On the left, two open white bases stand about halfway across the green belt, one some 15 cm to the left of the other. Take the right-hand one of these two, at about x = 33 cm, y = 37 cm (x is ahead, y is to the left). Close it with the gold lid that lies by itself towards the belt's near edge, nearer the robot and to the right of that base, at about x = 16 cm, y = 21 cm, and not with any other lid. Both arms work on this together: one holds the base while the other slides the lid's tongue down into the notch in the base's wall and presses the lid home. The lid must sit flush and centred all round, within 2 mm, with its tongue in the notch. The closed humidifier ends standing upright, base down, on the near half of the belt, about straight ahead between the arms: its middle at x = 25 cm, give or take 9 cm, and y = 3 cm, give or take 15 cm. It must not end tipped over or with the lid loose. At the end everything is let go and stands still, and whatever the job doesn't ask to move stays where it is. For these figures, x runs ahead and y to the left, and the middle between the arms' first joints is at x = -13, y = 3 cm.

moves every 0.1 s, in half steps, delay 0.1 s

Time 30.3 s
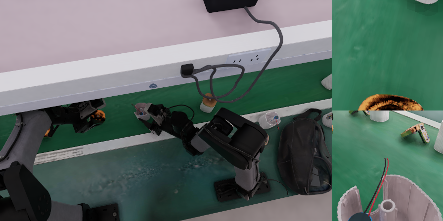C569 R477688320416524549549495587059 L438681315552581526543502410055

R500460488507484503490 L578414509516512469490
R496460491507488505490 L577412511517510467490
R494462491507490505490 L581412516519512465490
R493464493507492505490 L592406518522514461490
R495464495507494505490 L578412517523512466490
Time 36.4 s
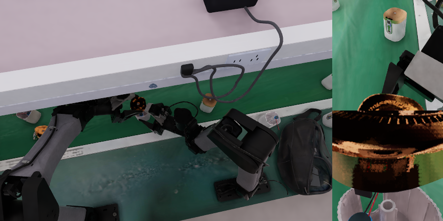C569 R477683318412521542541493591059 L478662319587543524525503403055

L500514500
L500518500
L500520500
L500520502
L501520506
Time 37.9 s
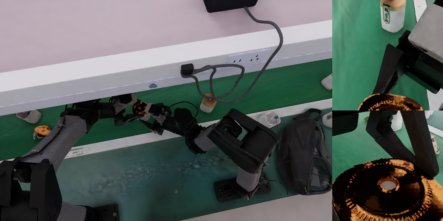C569 R477683318412521542541493591059 L478671319588543522524502403055

L497504504
L497504504
L497504504
L497504504
L497504504
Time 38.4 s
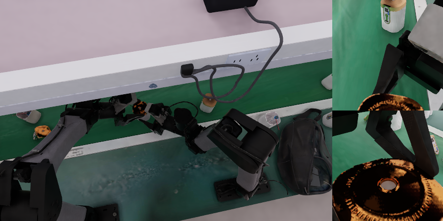C569 R477683318412521542541493591059 L478671319588542523524502403055

L498504502
L498504502
L498504502
L498504502
L498504502
L498504502
L498504502
L498504502
L498504502
L498504502
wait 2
R498490500503500505490 L496512501499496504490
R496480501507500507490 L496518501497496504490
R495472503508500510490 L494522499495496505490
R495472503508500510490 L496520499495496505490
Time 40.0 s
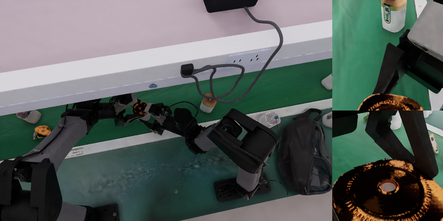C569 R477683318412522542541493591059 L478672319588542523524503403055

R495466505510500512490 L494524499493496507490
R493460505512500512490 L494528499493494507490
R493454507513498515490 L492534498490494508490
R491448506515498517490 L490536498490494510490
R489444506515498517490 L491538496488492510490
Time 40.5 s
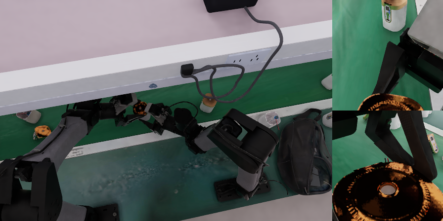C569 R477683318412522542542493591059 L479673319587543523525503403055

R487444504517498519490 L493530497490494508490
R489444506517498518490 L491530496490494508490
R490442508517498519490 L491528496490494508490
R490442508517498519490 L491530496490494508490
R489442506517498519490 L491530496490494508490
R487442506517498519490 L491530496490494508490
R489442506517498519490 L491530496490494508490
R490444508517498518490 L491528496490494508490
R491444506517498518490 L491530496488494508490
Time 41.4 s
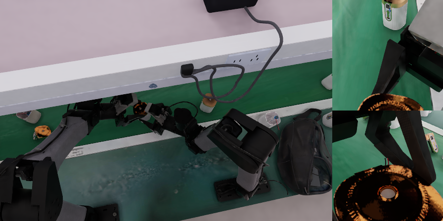C569 R478683318412522542542493591059 L479673319587543524525503403055

R489446506515498517490 L491530494488494508490
R489446504515498517490 L491530494488494508490
R489446506515498517490 L491530494488494508490
R491448506515498517490 L491532492488494510490
R489450504515498517490 L491532492486494510490
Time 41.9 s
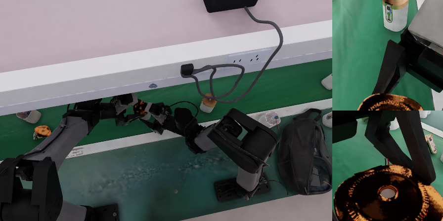C569 R478683319412521543542493590059 L479673319588542524525504403055

R489452502513498517490 L491534492486494510490
R489452502513498515490 L489534492486494510490
R489452502513498515490 L489534492486494510490
R496482499505498507490 L496516489493498505490
R503514494496500497490 L502498488498502500490
R505520495495500495490 L503496486498502498490
R505520495495500495490 L503498486496502497514
R505520495495500495490 L501500486496502499506
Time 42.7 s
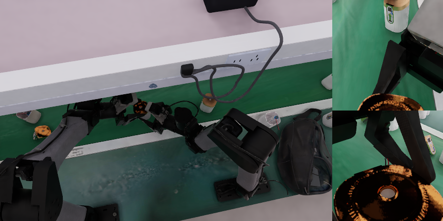C569 R478682319412521543542493590058 L479672320588542525525505403056

R505522493495500495490 L500498488
R516544491488504488490 L505496487
R518548493487506485490 L505496487
R518548493489506486490 L505496487
R518546493488506488490 L505496487
R516544493488504488490 L502488488498502500525
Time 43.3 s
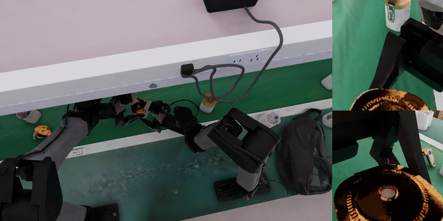C569 R476679319410516541541491591058 L478673320587542525526504403061

R515538497490506490490 L500482490498502502525
R514528503491506492490 L489474486498502500514
R512518511495508495490 L476462479
R511522514495514495490 L450456474499504496500
R513526519493522495490 L431450468501504494500
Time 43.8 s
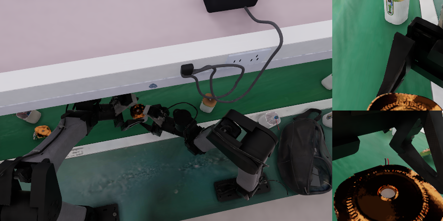C569 R475680315409517538537492593058 L476674318586546524526503403085

R514530521493524495490 L430450472502504492500
R511550516489530494490 L432450473508506489500
R508564512485534493490 L438448474512508490500
R508576512483538491490 L442452475512508488500
R513574515482534488490 L459456482512508488500
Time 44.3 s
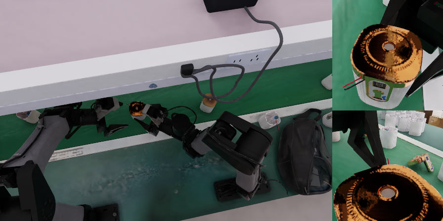C569 R474678317413511548548493588058 L461673313584548523527499404085

R516572521484540489490 L468460486511508488500
R515570525485544491490 L472468488509506487500
R512574523485542491490 L471472494506502489500
R514576521486538489490 L480476498506502489500
R520572522486534489490 L491474502506500489500
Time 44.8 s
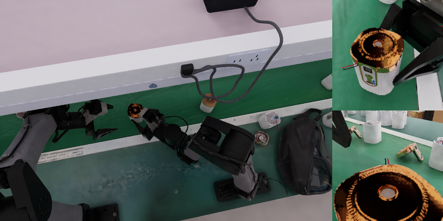C569 R472683317422512562562498578058 L454671309585548522524502403085

R520570522488532488490 L498472508507500487500
R521572518488528488490 L498474512505498487500
R520574514489524486490 L498474512505498487500
R520574512489520486490 L498474512504498489500
R520568512489516484490 L498476512504498491500
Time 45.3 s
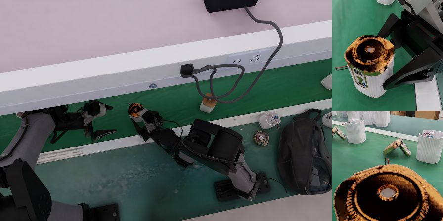C569 R471685318430511570571501571058 L454671308586547521523503403085

R519562510491512484490 L498482508502498492500
R519558510491510482490 L499492504
R517560507491508482490
R517562505489508482490
R517562505489508482490
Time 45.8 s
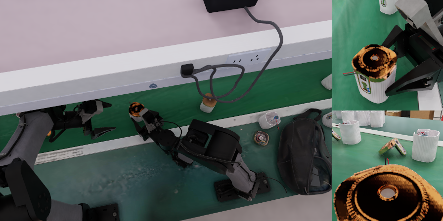C569 R472686319432510573574502568058 L454668310588542523524503403085

R516558503491506482490
R512544502493504484490
R508532502494502489490
R506518501495500493490
R504510501
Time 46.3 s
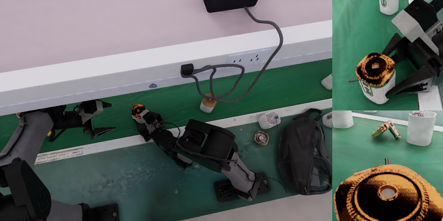C569 R474693319435517574575500566058 L454668310588542523524503403085

R502506500
hold
hold
R500502498500500500527
R500502498500500500527
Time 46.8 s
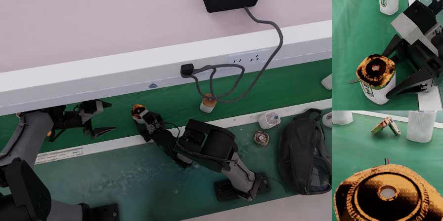C569 R474694319436518574575500566061 L454668310588542523524503403085

R500500498500500498520
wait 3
R507498493
R515492485498500498500
R533482466493500493500
R549466446489500492500
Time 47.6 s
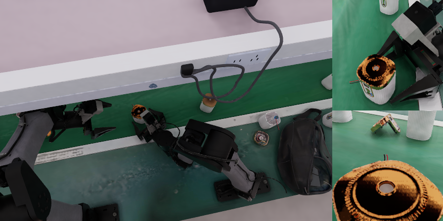C569 R475695318436520574576499566084 L454668310588542523524503403085

R538456452493500495500
R533456457493502497500
R533474464489502492500
R542484461488502488500
R537484466488502489500
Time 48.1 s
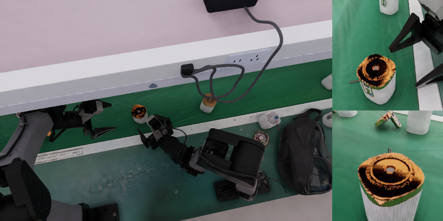C569 R481688310436526572575499566084 L454668310588542523524503403085

R532490472490504490500
R527498479492504490500
R524502480494502491500
R524500482493502493500
R524494482495502495500
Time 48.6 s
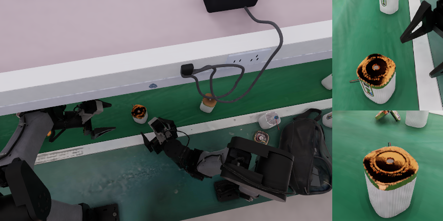C569 R485685306438533571575499566084 L454668310588543523524503403085

R522490482495502495500
R522490482495502495500
R519494485497502495500
R516498489
R514502492
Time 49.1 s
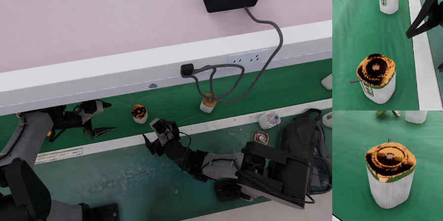C569 R487683303438536570575500566084 L454668310588543523524503403085

R511500494
R511496494
R507494495
R504494499
hold
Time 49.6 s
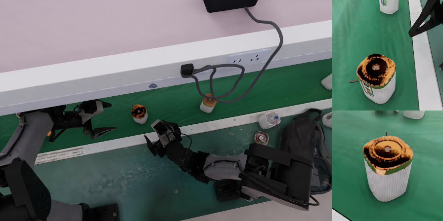C569 R488684302439537570575499566084 L454668310588543523524503403085

hold
hold
hold
hold
hold
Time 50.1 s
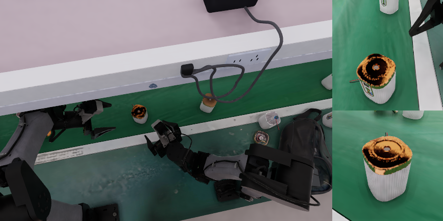C569 R489684302440537570576499565084 L454668310588543523524503403085

hold
hold
hold
hold
hold
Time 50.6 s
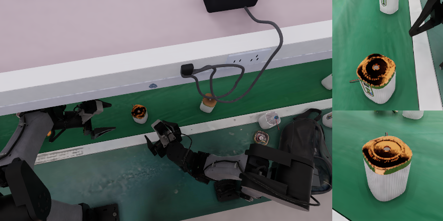C569 R489684302440537570576499565084 L454668310588543523524503403085

hold
hold
hold
hold
hold
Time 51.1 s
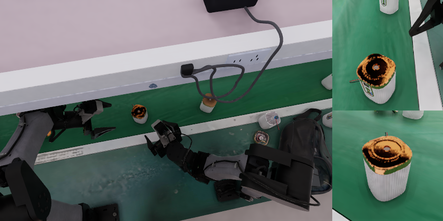C569 R489684302440537570576499565084 L454668310588543523524503403085

done
